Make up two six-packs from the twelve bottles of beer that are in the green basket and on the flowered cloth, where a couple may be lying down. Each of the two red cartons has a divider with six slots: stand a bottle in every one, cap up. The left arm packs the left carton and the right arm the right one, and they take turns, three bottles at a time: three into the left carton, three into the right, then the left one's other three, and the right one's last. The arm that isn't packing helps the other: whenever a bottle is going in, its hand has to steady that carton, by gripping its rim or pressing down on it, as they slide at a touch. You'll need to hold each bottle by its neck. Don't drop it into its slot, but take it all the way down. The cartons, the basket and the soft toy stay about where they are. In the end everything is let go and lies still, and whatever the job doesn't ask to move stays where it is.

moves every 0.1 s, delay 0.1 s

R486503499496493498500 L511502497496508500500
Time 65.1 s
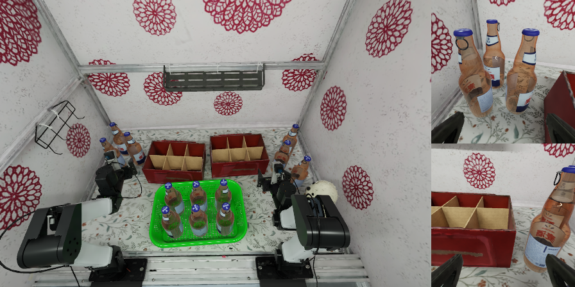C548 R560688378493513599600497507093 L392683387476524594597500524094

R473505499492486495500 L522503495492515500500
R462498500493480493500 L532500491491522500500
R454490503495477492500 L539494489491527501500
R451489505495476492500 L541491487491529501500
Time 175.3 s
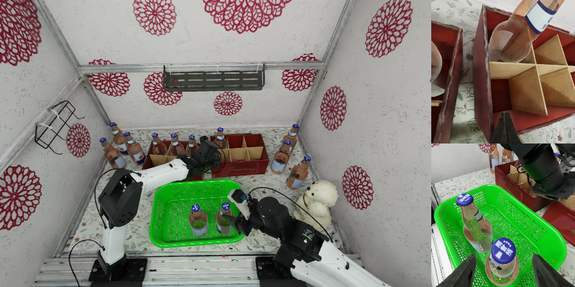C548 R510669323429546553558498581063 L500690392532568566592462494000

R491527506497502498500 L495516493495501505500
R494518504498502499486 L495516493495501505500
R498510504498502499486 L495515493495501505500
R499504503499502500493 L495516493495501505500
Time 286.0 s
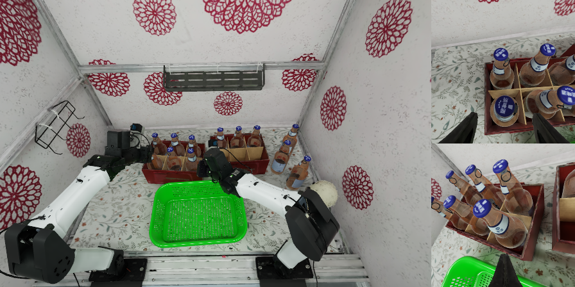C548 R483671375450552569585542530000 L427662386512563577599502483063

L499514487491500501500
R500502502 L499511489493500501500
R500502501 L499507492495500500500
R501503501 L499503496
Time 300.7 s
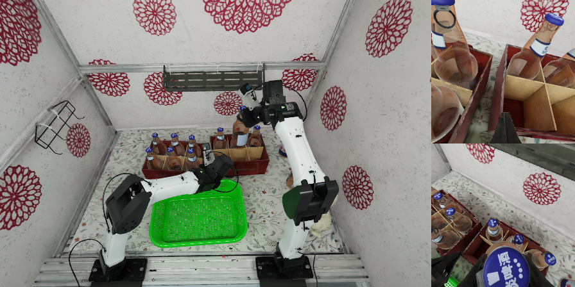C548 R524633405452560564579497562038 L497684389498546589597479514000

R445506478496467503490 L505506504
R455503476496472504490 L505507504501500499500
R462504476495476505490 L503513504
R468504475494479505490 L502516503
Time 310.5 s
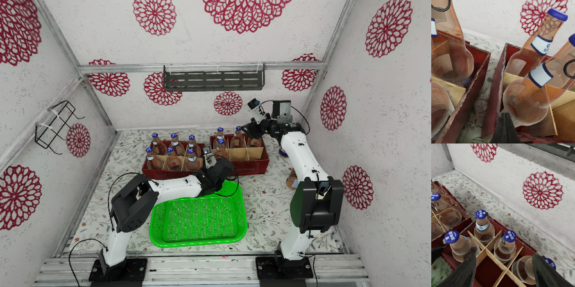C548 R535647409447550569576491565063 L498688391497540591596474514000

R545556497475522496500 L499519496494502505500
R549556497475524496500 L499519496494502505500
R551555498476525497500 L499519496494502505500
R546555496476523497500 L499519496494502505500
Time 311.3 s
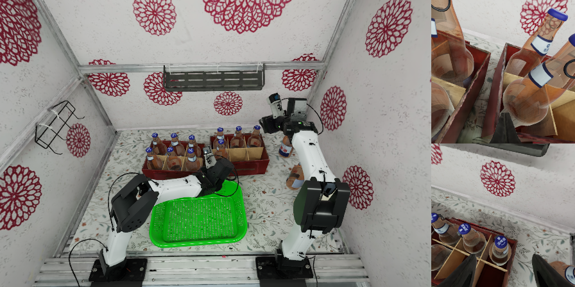C548 R557645414472551581594495535063 L498688391497540591596474514000

R537565495476519499500 L499519496494502505500
R532566494476516499500 L499519496494502505500
R527566493476514499500 L499519496494502505500
R535567495475517499500 L499519496494502505500
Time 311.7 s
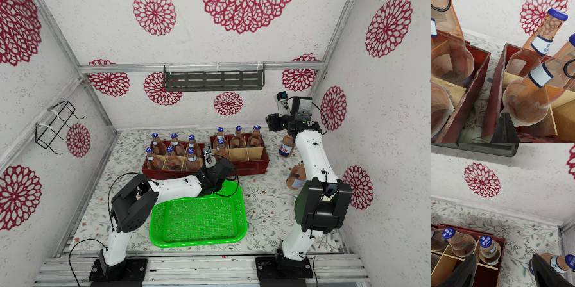C548 R563644415481551584597496525063 L498688391497540591596474514000

R530567494476515499500 L499519496494502505500
R527569494475513499500 L499519496494502505500
R520572491475510500500 L499519496494502505500
R514572491475508500500 L499519496494502505500
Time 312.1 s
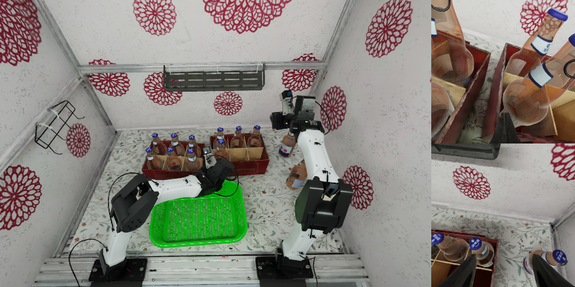C548 R568643416486550585598497518063 L498688391497540591596474514000

R514572491475507499500 L499519496494502505500
R513572491475507499500 L499519496494502505500
R515568490476507500500 L499519496494502505500
R527558489478512501500 L499519496494502505500
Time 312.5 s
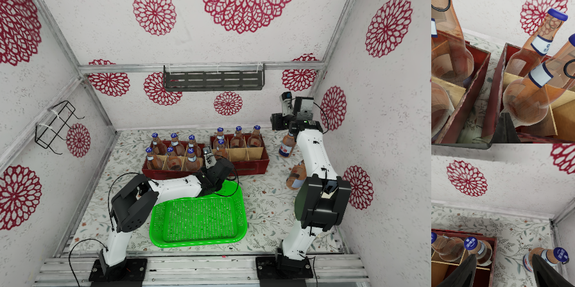C548 R569648417489554583599497515063 L498688391497540591596474514000

R538544489482517501500 L499519496494502505500
R533532489486516501500 L499519496494502505500
R532526491488516501500 L499519496494502505500
R529522492489515502500 L499519496494502505500
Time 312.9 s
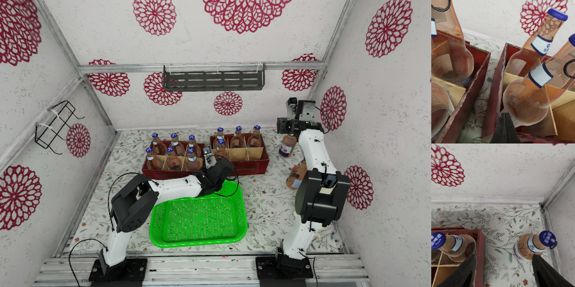C548 R580656418501561579600498501063 L498688391497540591596474514000

R529520493490515502500 L499519496494502505500
R523521491490512502500 L499519496494502505500
R519522490490510502500 L499519496494502505500
R515521491490509502500 L499519496494502505500
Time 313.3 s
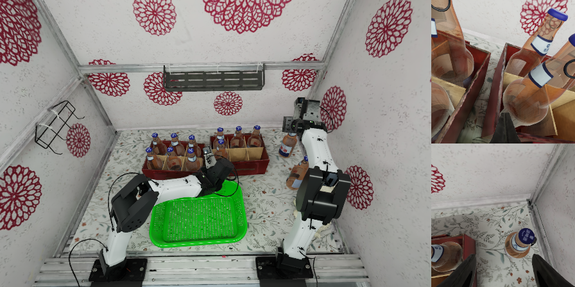C548 R588656418510561578599499488063 L498688391497540591596474514000

R514521492491508502500 L499519496494502505500
R513520492491507501500 L499519496494502505500
R512520491491506501500 L499519496494502504500
R511519492491506501500 L499519496494502505500
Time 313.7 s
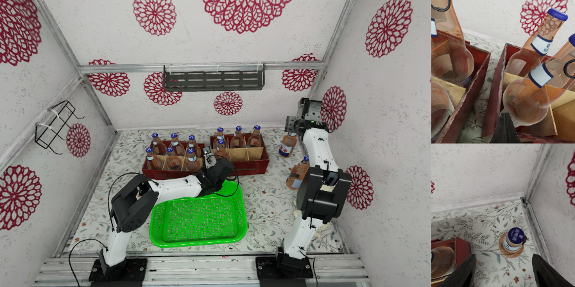C548 R592657418515562577598500482063 L498688391497540591596474514000

R511518493491506502500 L499519496494502505500
R511518493492506502500 L499519496494502505500
R508518492491505502500 L499519496494502505500
R504519491491503501500 L499519496494502505500
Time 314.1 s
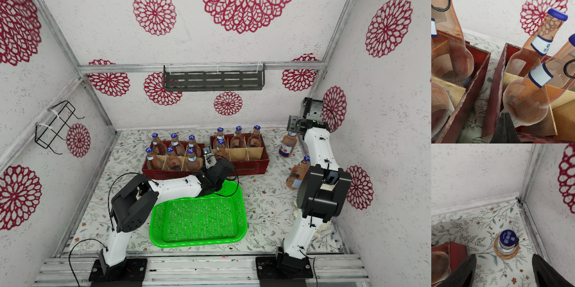C548 R595657419518562577597500477063 L498688391497540591596474514000

R502519491491502501500 L499519496494502505500
R501519491491501501500 L499519496494502505500
R500519491491501501500 L499519496494502505500
R500519491491501501500 L499519496494502505500
R500519491491501502500 L499519496494502505500
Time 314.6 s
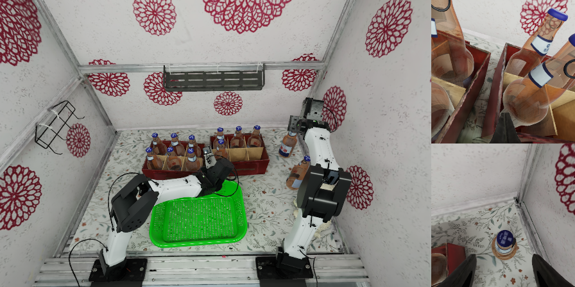C548 R596658419519562576597500476063 L498688391497540591596474514000

R499515492492501502500 L499519496494502505500
R499510493494500501500 L499519496494502505500
R499504495 L499519496494502505500
R499501498 L499519496494502505500
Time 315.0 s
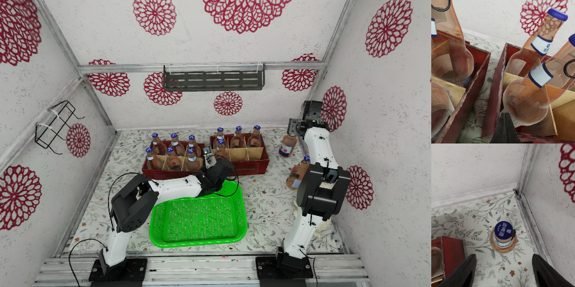C548 R596662417519568571597499475063 L498688391497540591596474514000

L499519496494502505500
R500498501 L499519496494502504500
R500498501 L499519496494502505500
L499519496494502505500
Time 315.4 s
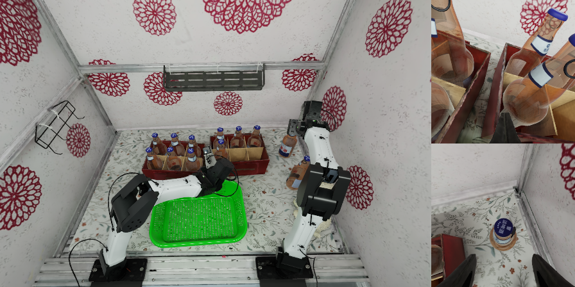C548 R596662416519569570597499475063 L498688391497540591596474514000

L499519496494502505500
R503508512503500499500 L499519496494502505500
R506518522505500499500 L499519496494502505500
R507520524505500499500 L499519496494502505500
R506531524 L499519496494502505500
R506536522501500500500 L499519496494502505500
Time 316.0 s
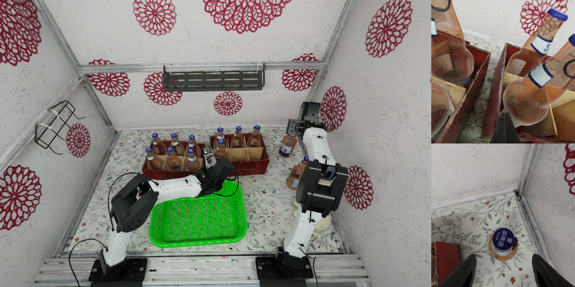C548 R597666421519567572597499475063 L498688391497540591596474514000

R505532517 L499519496494502505500
R503531513499500501500 L499519496494502505500
R502527509498500501500 L499519496494502505500
R501517506499500500487 L499519496494502504500
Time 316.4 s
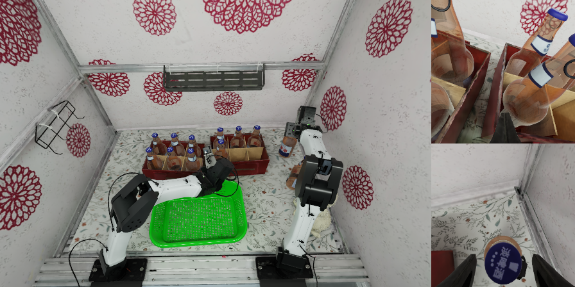C548 R598676426519568571597499475063 L498688391497540591596474514000

R501511505500500500487 L499519496494502505500
R501504504501500500492 L499519496494502505500
R500501503 L499519496494502505500
R500501503 L499519496494502505500
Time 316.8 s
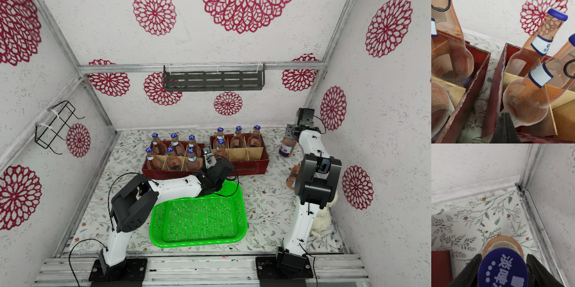C548 R599679427519569570597499475050 L498688391497540591596474514000

R500501503 L499519496494502505500
R500502502501500500460 L499519496494502505500
R500503501501500500460 L499519496494502505500
R500504500500500500461 L499519496494502505500
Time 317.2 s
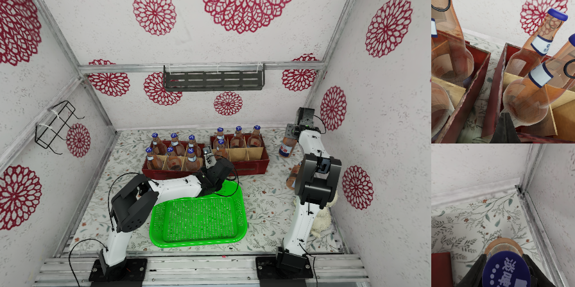C548 R599679427519568571597499475039 L498688391497540591596474514000

R500504500500500500462 L499519496494502504500
R500503500500500500462 L499519496494502505500
R500503500500500500462 L499519496494502505500
R502485506506500498490 L499519496494502505500
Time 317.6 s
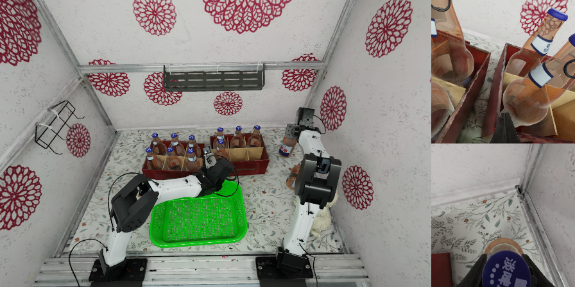C548 R599679428519568571597499475039 L498688391497540591596474514000

R503466512513500497490 L499519496494502505500
R504450515517500495490 L499519496494502505500
R504434516521500494490 L499519496494502505500
R501422509517500495490 L499519496494502505500
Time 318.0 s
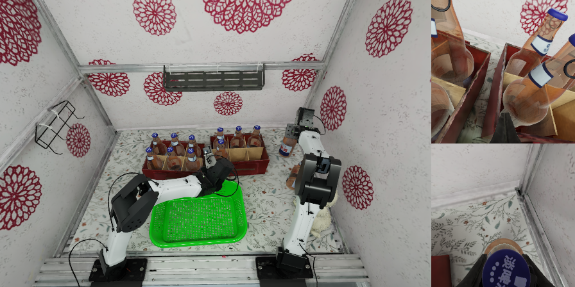C548 R599679428519566572597499475039 L498688391497540591596474514000

R501423509517500495490 L499519496494502505500
R501423509517500495490 L499519496494502504500
R501424511518500495490 L499519496494502505500
R501424512519500495490 L499519496494502505500
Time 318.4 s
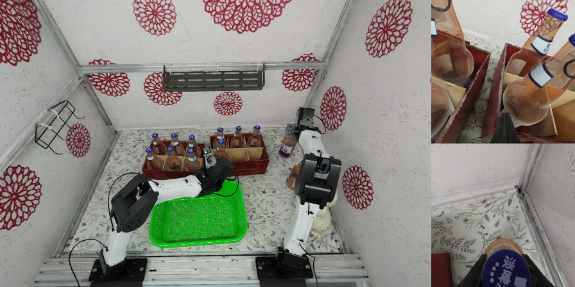C548 R599679428519568571597499475039 L498688391497540591596474514000

R502423512519500495490 L499519496494502504500
R502424512519500495490 L499519496494502505500
R502425513520500495490 L499519496494502505500
R502427514520499495490 L499519496494502505500
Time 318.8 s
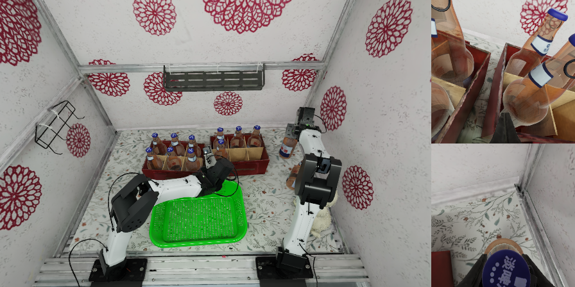C548 R599677427519569570597499475039 L498688391497540591596474514000

R499420505516499496490 L499519496494502505500
R490412494514498497490 L499519496494502505500
R489428492511498497490 L499519496494502505500
R484436484508497498490 L499519496494502505500
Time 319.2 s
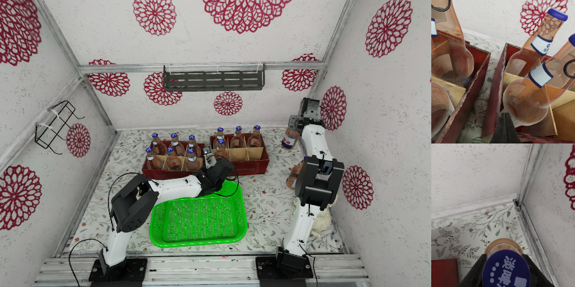C548 R599661428521561576597499475039 L498688391497540591596474514000

R476457479503496500490 L499519496494502505500
R471475477498495501490 L499519496494502505500
R469485477496494501490 L499519496494502505500
R476492484497495501490 L499519496494502505500
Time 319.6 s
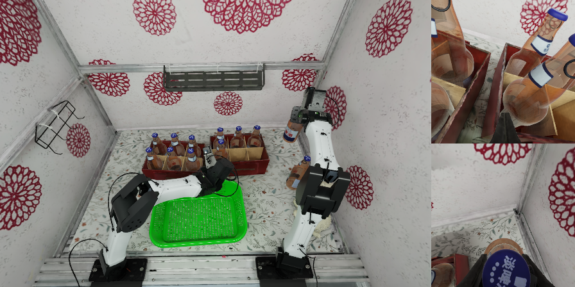C548 R594645422520557579597499477039 L498688391497540591596474514000

R481493487499496501490 L499519496494502505500
R485493490500497500490 L499519496494502504500
R486494490501497500490 L499519496494502505500
R485495491501497500490 L499519496494502505500
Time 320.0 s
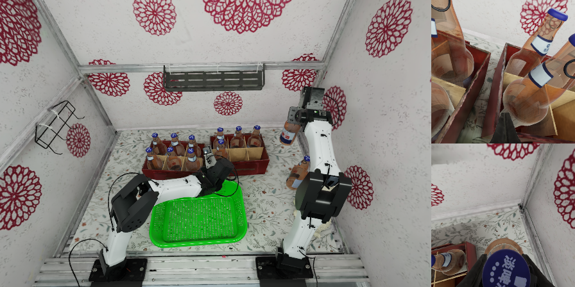C548 R589642417517560578598499480039 L498688391497540591596474514000

R486498493501497500490 L499519496494502505500
R488502495 L499519496494502505500
R490506496499497500490 L499519496494502505500
R491508496498498501490 L499519496494502505500
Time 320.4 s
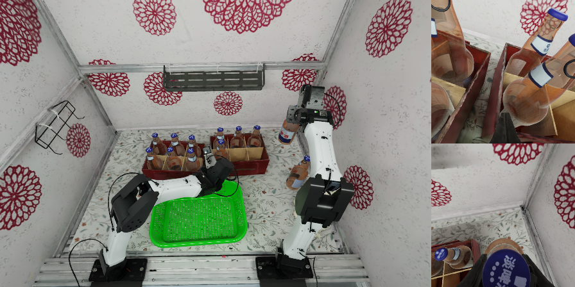C548 R585638414516558580598499482039 L498688391497540591596474514000

R490508496498497501490 L499519496494502505500
R491508497 L499519496494502505500
R492507499 L499519496494502505500
R493507501 L499519496494502505500
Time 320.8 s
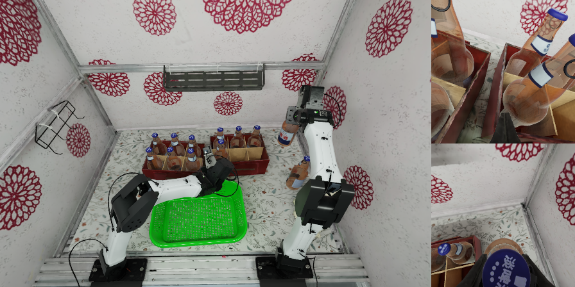C548 R584638412515560579598499482039 L498688391497540591596474514000

R494507502 L499519496494502505500
R495508503 L499519496494502504500
R496507504 L499519496494502505500
R497503504 L499519496494502505500
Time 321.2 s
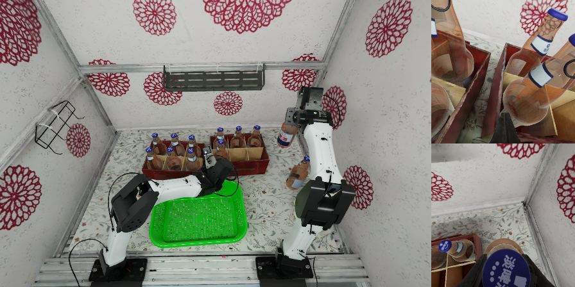C548 R583640411514561578599499483039 L498688391497540591596474514000

R499498505 L499519496494502505500
R500495505503500499490 L499519496494502505500
R500494504504500499490 L499519496494502505500
R501495503503500499490 L499519496494502505500
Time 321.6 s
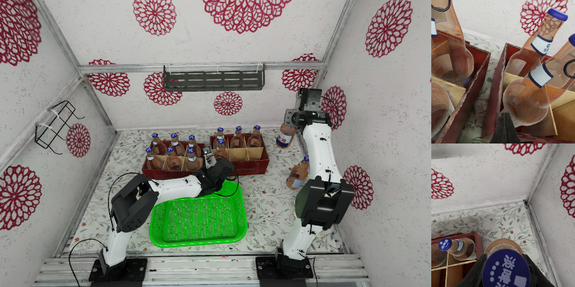C548 R583641412513562578599499484039 L498688391497540591596474514000

R501496502 L499519496494502505500
R501496501 L499519496494502505500
R501496501 L499519496494502504500
R488495494499497500490 L499519496494502505500
R474495487497494500490 L499519496494502505500
R474495486497494500490 L499519496494502505500
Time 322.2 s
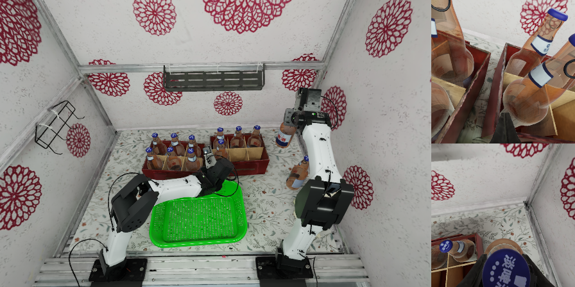C548 R582641412513561578599499485039 L498688391497540591596474514000

R467494481496492501490 L499519496494502505500
R466496479495492501490 L499519496494502505500
R466499478494492500490 L499519496494502505500
R462502479493491500490 L499519496494502505500
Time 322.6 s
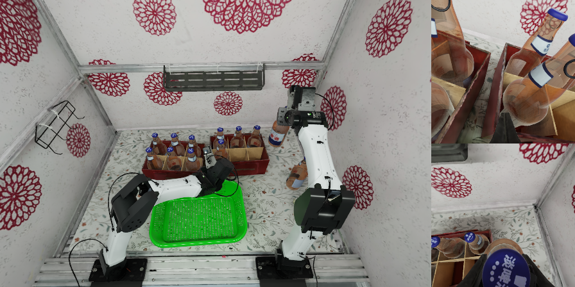C548 R571635408506559580600499493039 L498688391497540591596474514000

R460504480493490500490 L499519496494502505500
R462505483493490500490 L499519496494502505500
R461507488493490499490 L499519496494502504500
R459508492493490499490 L499519496494502505500
